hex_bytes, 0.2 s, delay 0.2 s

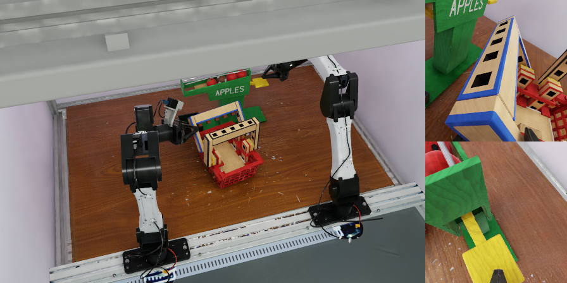R 208 961 1206, -69 71 17, 25 1 97, 0. L -59 1000 970, 83 26 49, 55 -40 -73, 44. Camera 1164, 1 74 67, 100 -1 0

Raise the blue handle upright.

800800800800800800FFF8128697EF7FD80790D8EF
